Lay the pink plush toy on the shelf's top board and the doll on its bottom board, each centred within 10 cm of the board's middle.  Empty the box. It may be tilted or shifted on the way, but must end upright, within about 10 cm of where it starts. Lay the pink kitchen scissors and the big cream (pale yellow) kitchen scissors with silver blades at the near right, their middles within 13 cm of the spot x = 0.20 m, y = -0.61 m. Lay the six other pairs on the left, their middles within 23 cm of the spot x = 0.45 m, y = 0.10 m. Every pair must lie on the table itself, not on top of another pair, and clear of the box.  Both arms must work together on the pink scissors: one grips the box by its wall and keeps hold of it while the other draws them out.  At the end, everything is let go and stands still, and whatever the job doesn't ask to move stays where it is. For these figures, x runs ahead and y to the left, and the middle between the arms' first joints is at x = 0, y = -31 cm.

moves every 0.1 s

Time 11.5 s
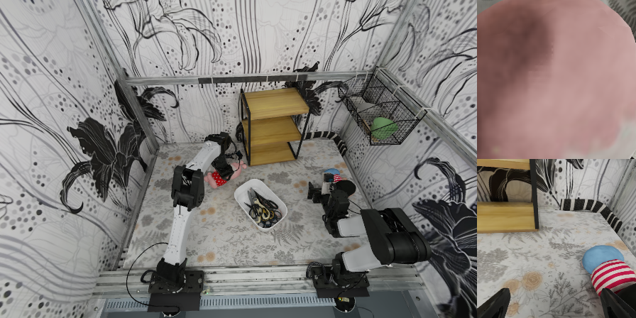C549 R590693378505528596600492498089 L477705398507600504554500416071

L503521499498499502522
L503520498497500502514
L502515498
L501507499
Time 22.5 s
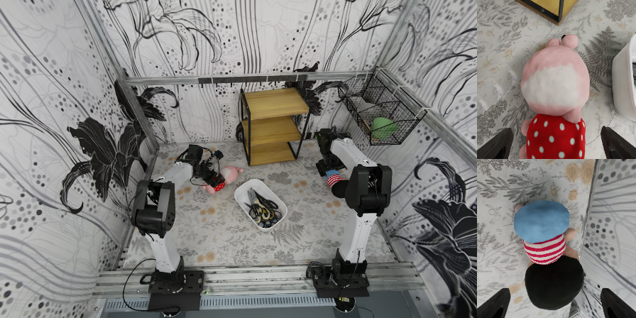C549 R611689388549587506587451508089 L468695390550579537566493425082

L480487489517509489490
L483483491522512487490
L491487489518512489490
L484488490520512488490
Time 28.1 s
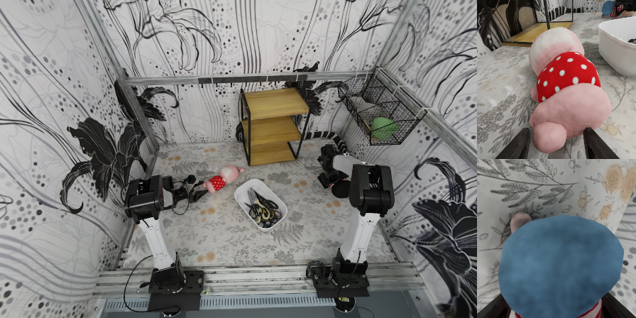C549 R618712389546587515584451525080 L453709384582529549548510413048

R500500501500500500490 L499499502501500500490
R500499500500500500490 L500499501501500500490
R499499500500500500490 L500499501501500500490
R499499500500500500490 L500498501500500500490
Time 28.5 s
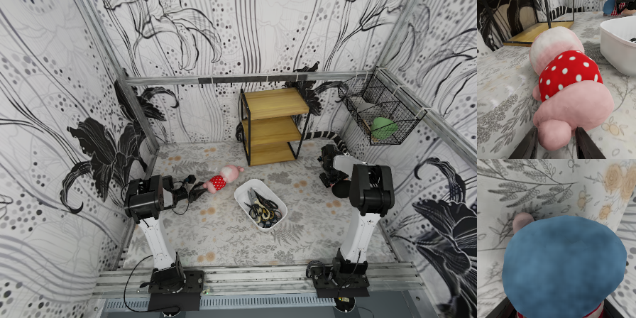C549 R619712389546587515584451525065 L452709385582529550549511413033

R499499500500500500490 L500499500500500500490
R499499500500500500490 L500499500500500500490
R499499500500500500490 L500499500500501500490
R499499500500500500490 L500499500500501500490
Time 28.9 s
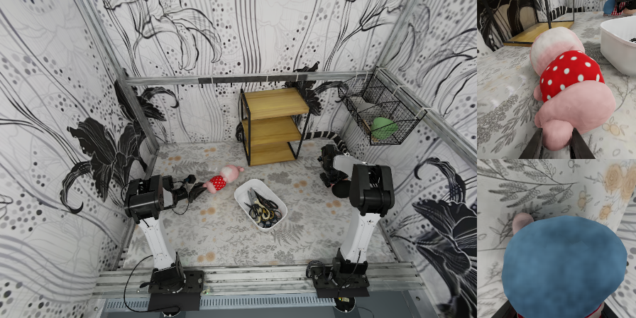C549 R619712389546587515584451525060 L452709385582529550549511413022

R500499500500500500495 L500499499500500500490
R500499500500500500495 L501500499500500499490
R500499500500500500495 L501500498500500500495
R500499500500500500505 L501500498500501500495
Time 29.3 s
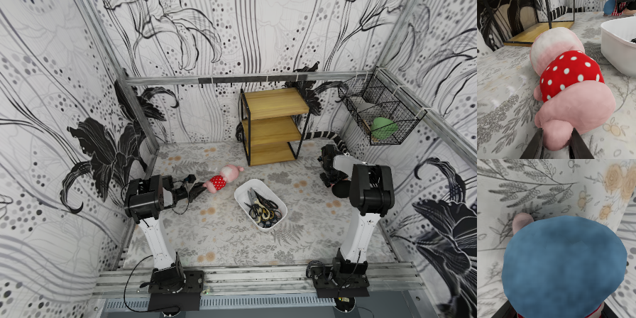C549 R619712389546587515584451525060 L452709385582529550549511413021

R500479500 L501480498500501500495
R500459500 L501460499500500500505
R500460501 L501461499
R501468501 L500469501
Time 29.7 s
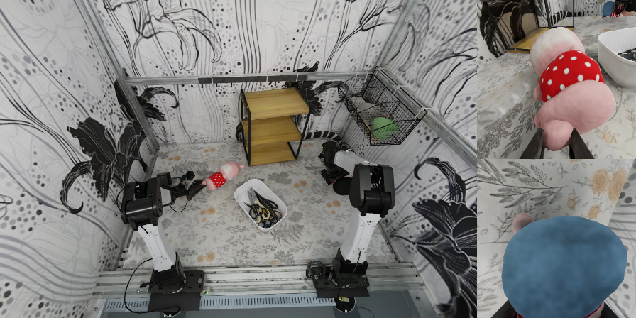C549 R619707390546588514584452526060 L453702385582530550549511413021

R500480497 L500488501
R500486497 L500497500
R500487499 L500496501
R501486501503500500500 L500495502
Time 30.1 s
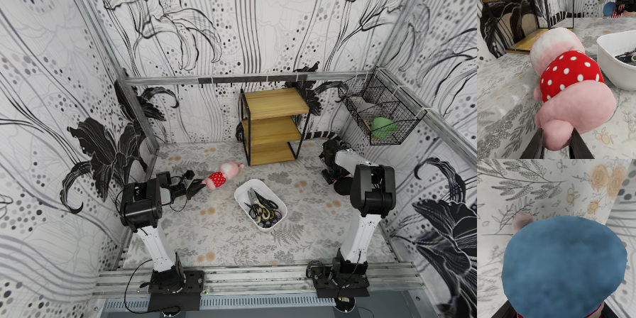C549 R618705389546588512584453527060 L453700384582530549549510413021

R501486502503500500500 L500494502
R500488503503500500500 L500494502
R500493503 L500495502
R500499501 L500495501
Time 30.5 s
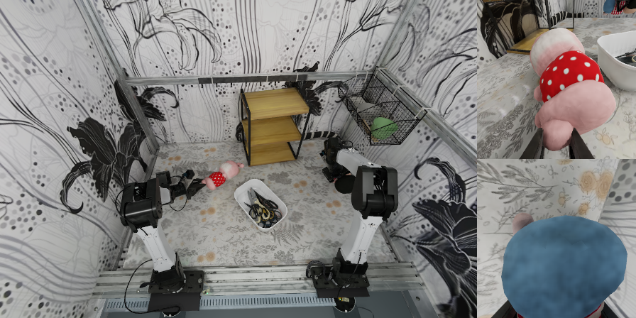C549 R618701390546588515584452525060 L452700385582530549549510413021

R500501500 L500496501
L500497500
hold
hold
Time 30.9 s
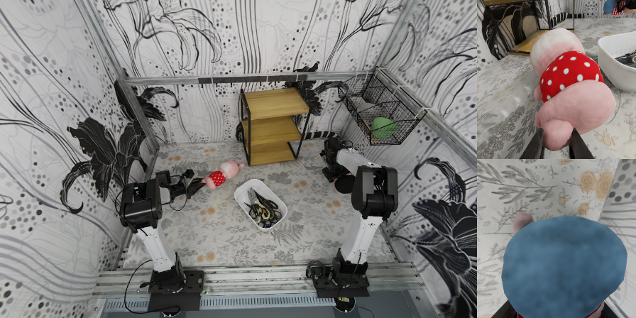C549 R618701390546588515584452525060 L452699385582530550549511413021

hold
R492501502502496498500 L500485503
R483501505505491497500 L501470506501499500500
R478500506507487496500 L501457508
R481499506506488496500 L501468506
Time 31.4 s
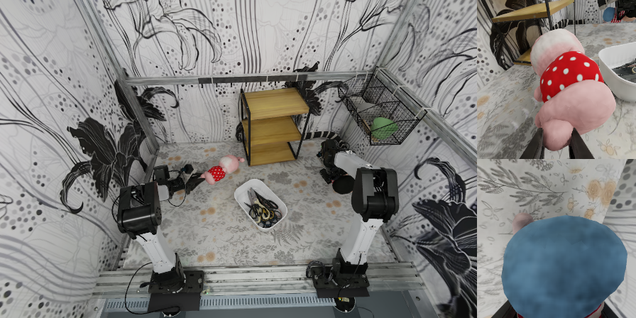C549 R615702389546587519582451529060 L453691386582528550548514414021

R482498510508488495500 L500473505497497499500
R482498512509488494500 L500477504495496499500
R478500510509486493500 L500469506495496499500
R483499510507489494500 L500473507497497499500
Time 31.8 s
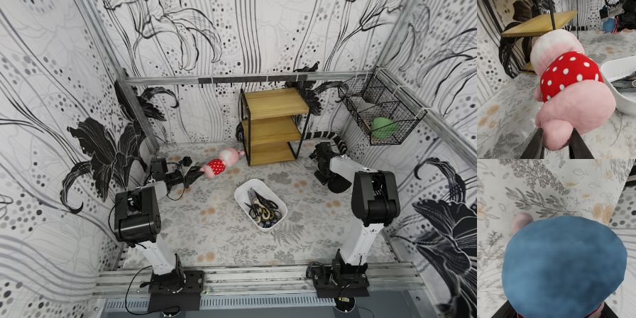C549 R607702391544584531576446537060 L453678389581527552550516415021

R484497511509489494500 L499471507497497499500
R484495512510488494500 L499473506496496499500
R479496511510486493500 L499467508496496500500
R483495511509489494500 L499474506497496500500
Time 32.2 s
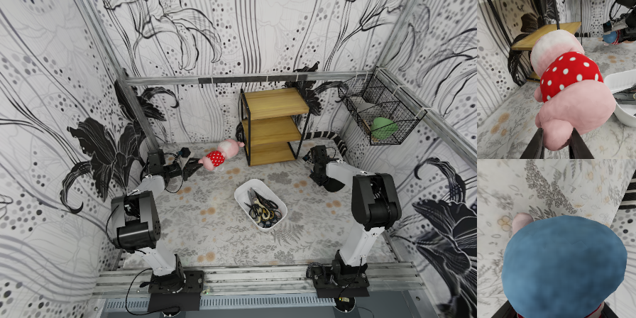C549 R601702393543580542568441543060 L454666391580527554551517416021

R483495513510489494500 L499472507497496500500
R482495512510488494500 L499474506496496499500
R478495512511486493500 L499466509496496499500
R483495511509489494500 L499473507497496500500
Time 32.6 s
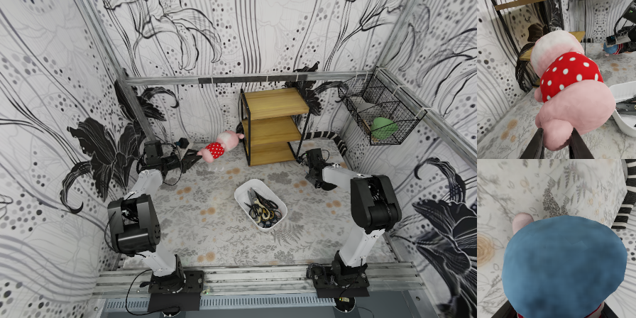C549 R595702395539576551560436548060 L454655393579527556553517417021

R482493512510489495500 L499471507497496500500
R481493512511488495500 L499472507497496500500
R476494512512486494500 L498465509497496500500
R481494511510489495500 L498475507497496500500
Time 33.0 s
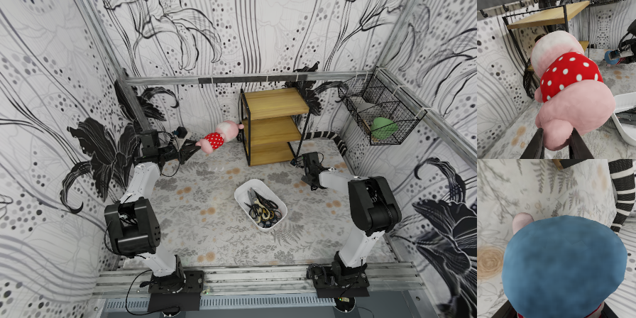C549 R589702397536572560551431552060 L454643396578526557554519418021

R480493512511489496500 L499475507497496500500
R479492513512488496500 L500476508495496499500
R473494512513485495500 L500467511497496500500
R468493513513482495500 L503464514497495500500
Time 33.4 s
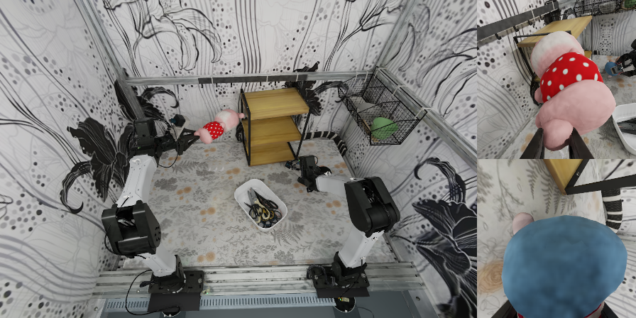C549 R584702399532567567543426553060 L455632396577525559555521419021

R465491515514481495500 L505472517495495499500
R469491515514483496500 L505486518493495499500
R466493514514482496500 L509491521492494499500
R464495514514480496500 L513490523493493499500
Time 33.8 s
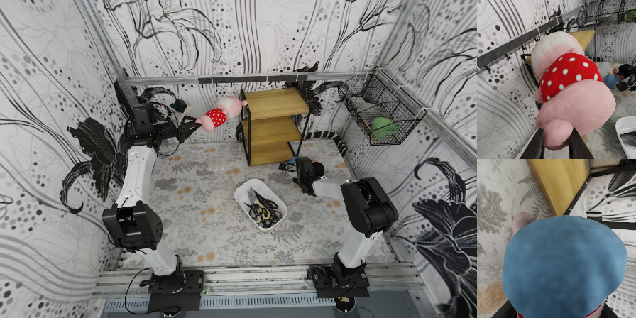C549 R575699403521557580528419551060 L460617399576524561556523421021

R468499512512483496500 L512493521494494499500
R466502511511482496500 L516494522495493499500
R465502511511481495500 L519496525495492500500
R468502509510482496500 L518500526496492500500
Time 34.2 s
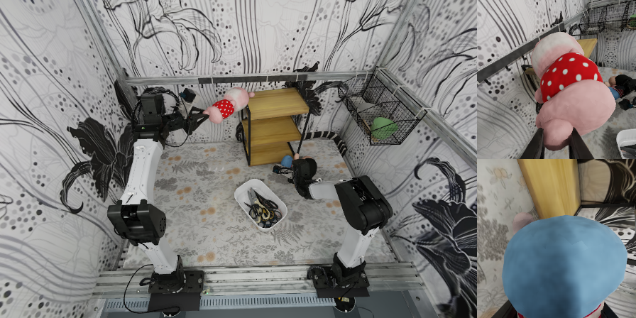C549 R566698406510549586516413548060 L469610402574524562558523422021

R467501509511482496500 L522503527496492500500
R467501508512481496500 L524506528496492500500
R467502507511482496500 L525506529497492500500
R468502509511483496500 L529508529498492500500
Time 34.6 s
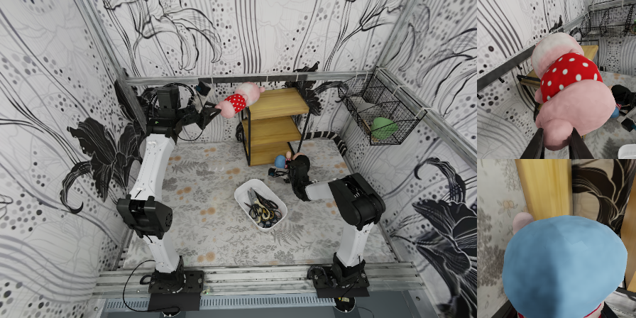C549 R558698409498543590504410543060 L480607406573525564559523423021

R468500511510484497500 L529510529498491500500
R468499514511484497500 L532510531499491500500
R474495513510487499500 L520509528499492500500
R476492523509490500500 L520509528500491500500
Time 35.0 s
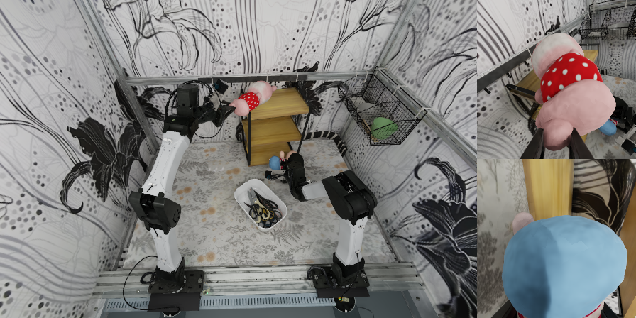C549 R552700411488540591495408539060 L492608409572525565560523424021

R478491533508493501500 L522509529500491501500
R478493542507494501500 L529508531501491501500
R482501544505496501500 L535514531500492501500
R486510542501497500500 L532521531498492501500
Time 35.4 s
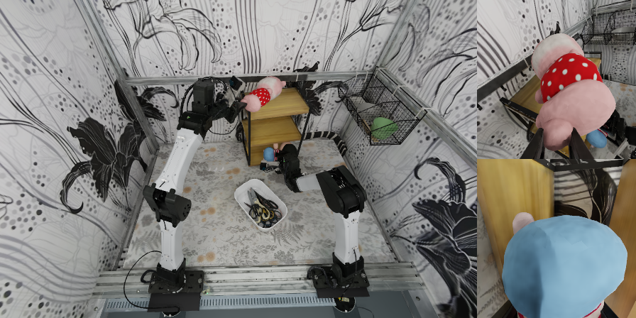C549 R545695425483533593495405532060 L504607413570523567562526426021

R492515537 L523523531498492501500
R495518534 L515528532498492501500
R496519530 L510530530498492500500
R495520527 L509529528498493500500
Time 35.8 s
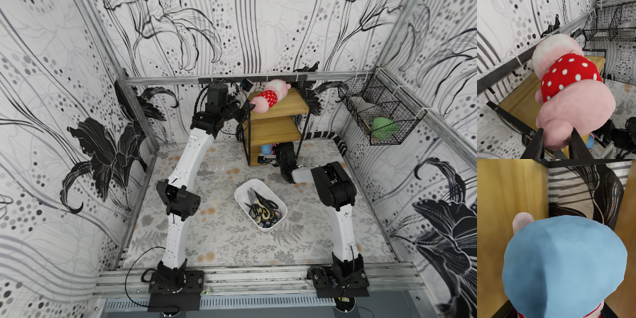C549 R543697436483533593494406532060 L511612418568526569564525427021

R496519518 L507522525500494500500
R498520512 L506520524501495499500
R499519508 L504517523502496499500
R499518509 L503514522503496499500
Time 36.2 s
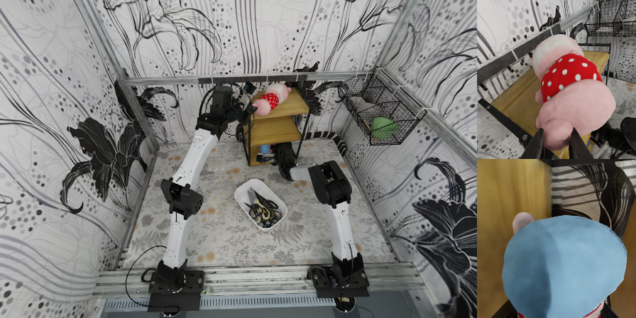C549 R543699439483534592494406534060 L513616420567527569565524428021

R500517509 L504516522502496499500
R500516508 L505520522501496499500
R500515508 L505521521501497499500
R500515508 L504519521501497499500
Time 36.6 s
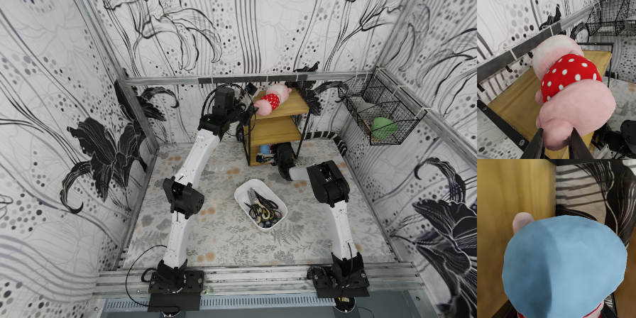C549 R542702441483535592494406534060 L515618422567527569565525428021

R500514508 L504518520501497499500
R500512506 L503516519501496499500
R500511505 L502514517501496499500
R500510504 L501513516501497499500
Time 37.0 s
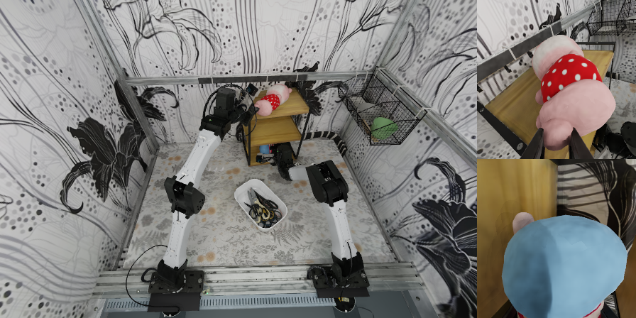C549 R542703441483535592494406535060 L515619423567526570565525428021

R500510504 L501514516501497500500
R501510504 L500514516501497500500
R500510504 L500514516501497500500
R501508503 L500513513500497500500
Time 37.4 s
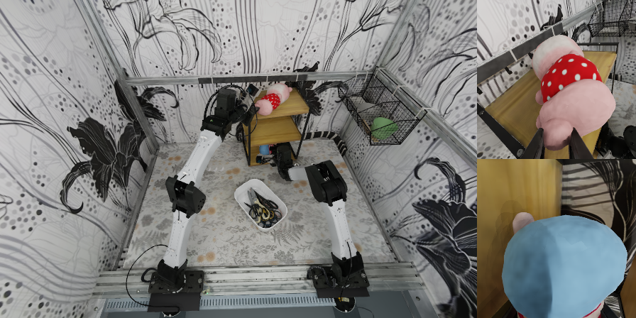C549 R543706442483536592493407536060 L516620425567524571566526429021

R500502503 L499511509
R499494503504499501500 L498510505498498501500
R499492503504499501500 L498509503
R499494502 L498507501
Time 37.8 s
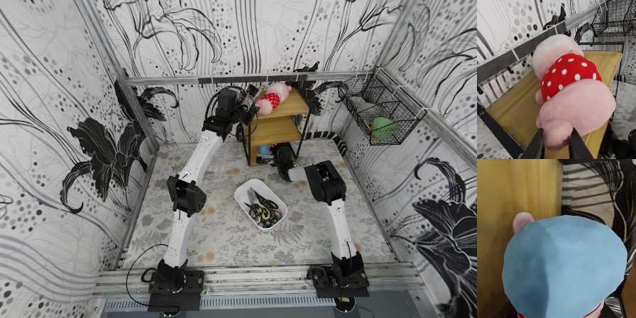C549 R542705442482534592493406533060 L516621426566523572567526430021

R500498500 L498506501
L498506500
L499505500
R501502499 L499504499
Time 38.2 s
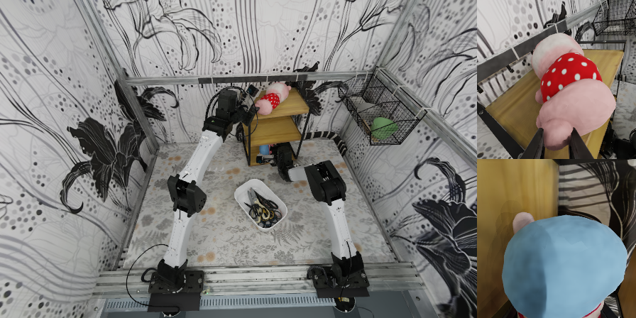C549 R542705443482533593493405532060 L516621427565524572567526430021

L499504499
L499503499
R500502499 L499503499
R500502499 L500503499
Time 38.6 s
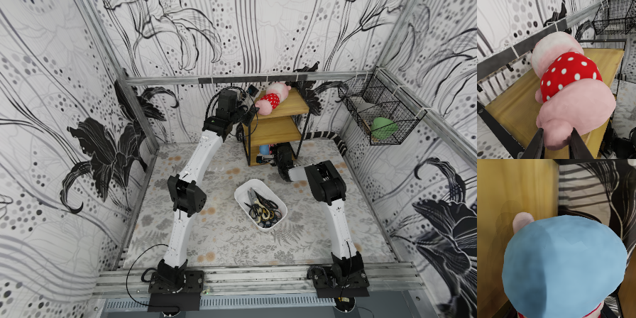C549 R542705443482533593493405532060 L516622427565525572567526430021

L500502499
R500502499
hold
hold
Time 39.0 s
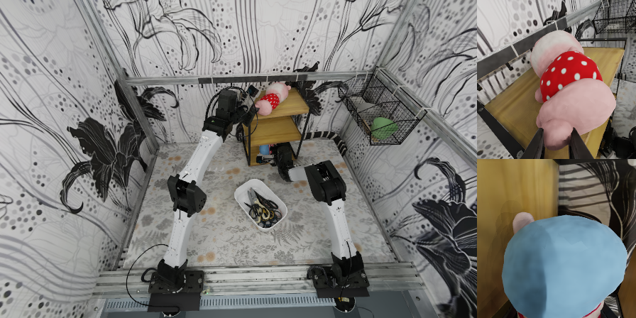C549 R542705443482533593493405532060 L516622427565525572567525430021

hold
hold
R500502499499501500518 L501500500500500500526
R500502499499501500518 L501500500500500500526
R500502499499501500512 L501498500501500499516
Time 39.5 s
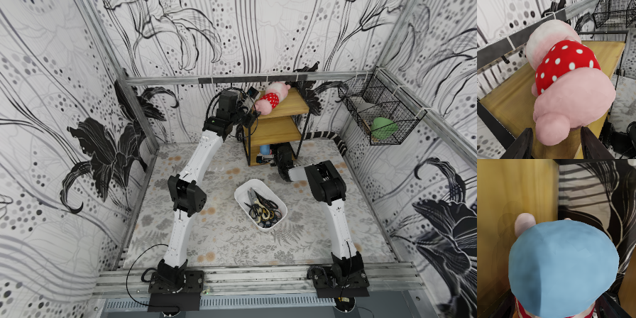C549 R542705443482533593493405532076 L516625426564529571567524430045

L500491501504500498500
L500491501504500498500
L500491500503500498500
L492484488
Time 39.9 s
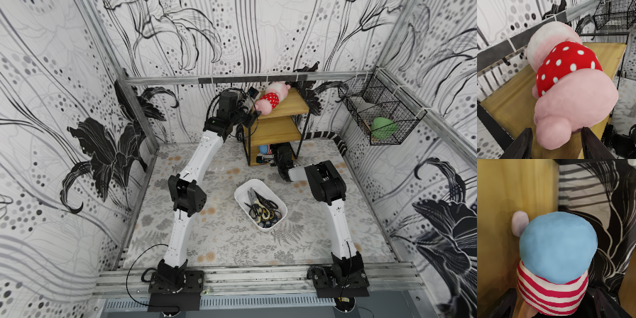C549 R542705443482533593493405532077 L516625427565527572567525430046

L483477477
R502500495 L476472467
R503498491 L472465463
R504497488 L473462467503500498500
